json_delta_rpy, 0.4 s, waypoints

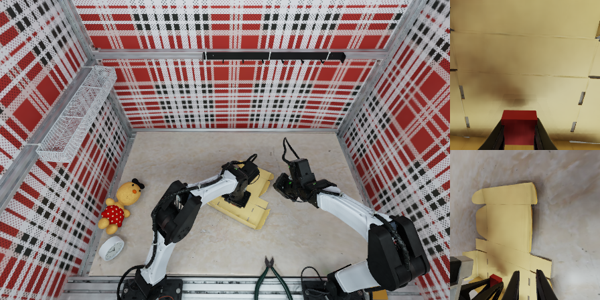R 352 -150 110, 50 32 -81, -37 -76 -53, 18. L 316 16 41, 11 -5 -99, -46 -89 -1, 30. Camera -96 57 911, 62 1 -78, 1 -100 0

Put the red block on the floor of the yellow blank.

{"right": {"position": {"x": -0.1, "y": -0.1, "z": 0.0}, "rotation": {"roll": 0.2, "pitch": -0.1, "yaw": 0.0}}, "left": {"position": {"x": -2.7, "y": -4.3, "z": -18.5}, "rotation": {"roll": -0.1, "pitch": 0.3, "yaw": -1.2}, "grip": 0.00}}
